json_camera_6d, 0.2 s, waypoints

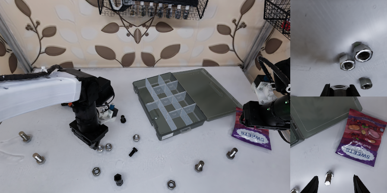R 322 74 517, 4 32 95, 99 8 -7, 50. L -175 156 563, -8 78 62, 83 40 -39, 26. Camera 571, 0 -68 -74
{"right": {"position": [0.322, 0.074, 0.517], "rotation": [0.103, -0.943, 0.316, 0.994, 0.084, -0.073], "gripper": 0.050}, "left": {"position": [-0.175, 0.156, 0.563], "rotation": [0.558, -0.484, 0.674, 0.826, 0.403, -0.394], "gripper": 0.026}}

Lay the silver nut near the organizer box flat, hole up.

{"right": {"position": [0.322, 0.075, 0.517], "rotation": [0.103, -0.942, 0.320, 0.994, 0.084, -0.072], "gripper": 0.049}, "left": {"position": [-0.205, 0.178, 0.547], "rotation": [0.532, -0.319, 0.784, 0.822, 0.417, -0.388], "gripper": 0.015}}
